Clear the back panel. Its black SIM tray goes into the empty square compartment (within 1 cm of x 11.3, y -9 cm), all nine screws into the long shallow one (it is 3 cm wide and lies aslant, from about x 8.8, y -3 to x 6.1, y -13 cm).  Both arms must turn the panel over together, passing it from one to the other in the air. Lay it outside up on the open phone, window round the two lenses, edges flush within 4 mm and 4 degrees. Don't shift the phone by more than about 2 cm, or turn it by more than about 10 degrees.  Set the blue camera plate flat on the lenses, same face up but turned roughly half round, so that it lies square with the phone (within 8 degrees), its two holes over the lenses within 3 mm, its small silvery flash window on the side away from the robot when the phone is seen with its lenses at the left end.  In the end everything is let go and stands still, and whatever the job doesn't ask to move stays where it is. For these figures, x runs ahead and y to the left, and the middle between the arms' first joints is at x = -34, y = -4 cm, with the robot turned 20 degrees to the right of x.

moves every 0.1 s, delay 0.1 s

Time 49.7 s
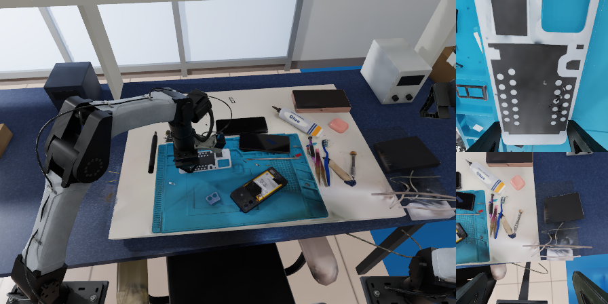C550 R609600361496590544600503504092 L468672384501600504516504401070

L501470533505502498490
L501472542508503497490
L500473543510504497490
L500473540512502497490
L499475543514501497490
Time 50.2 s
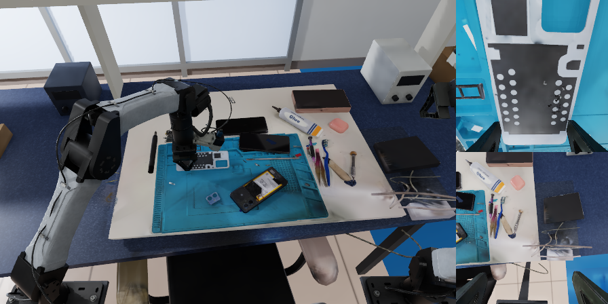C550 R609600361496590544600503504092 L468671387501600494511494401070

L498477547516501497490
L495478549517500498490
L490481537513500500490
L496481528511501500490
L499482524510502500490
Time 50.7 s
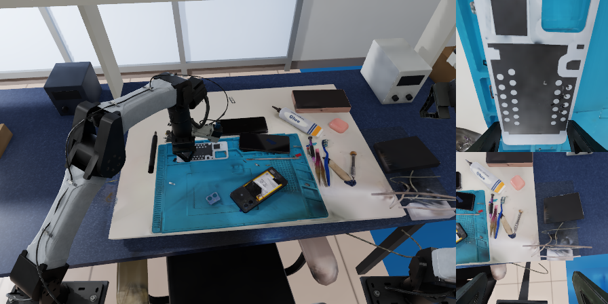C550 R609600361496590544600503504092 L467672397504600500510500401070

L498484523510501501490
L497486522510501501490
L496488521509500501490
L496488520509500501490
L496488519509500501490
